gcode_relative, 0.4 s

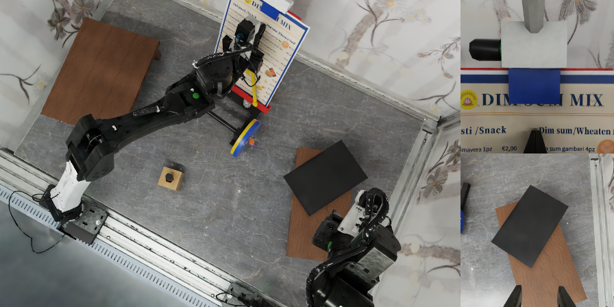R 301 -330 293, 58 1 -82, 3 -100 0, 32. L 617 18 295, 99 -15 0, -15 -99 0, 0. Camera 203 -118 1022, 16 9 -98, 46 -89 -1

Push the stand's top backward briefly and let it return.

T1 G91 G1 X0.0 Y0.0 Z0.0 A0.0 B0.0 C0.0 S31.9
T2 G91 G1 X2.2 Y-0.7 Z-0.9 A0.2 B0.2 C-0.1 S0.0
